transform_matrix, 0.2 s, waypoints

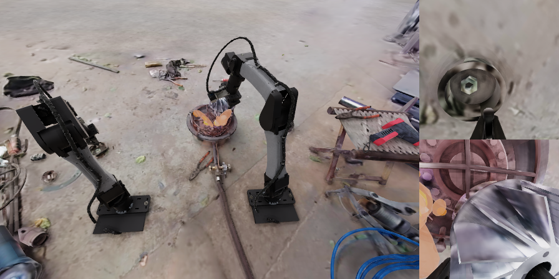R 425 -149 210, 28 11 -95, 89 33 30, 75. L 289 498 76, 21 -6 -98, 56 -81 17, 9. Camera -256 0 715, 65 -7 -76, -7 -100 3
right matrix: -0.348 0.894 0.281 0.425 0.937 0.331 0.109 -0.149 0.004 0.301 -0.954 0.210; gripper: 0.075
left matrix: 0.805 0.557 0.207 0.289 0.578 -0.814 -0.057 0.498 0.137 0.166 -0.977 0.076; gripper: 0.009

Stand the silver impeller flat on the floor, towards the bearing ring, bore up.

right matrix: -0.356 0.877 0.322 0.417 0.935 0.334 0.122 -0.153 0.000 0.344 -0.939 0.246; gripper: 0.056
left gripper: 0.002
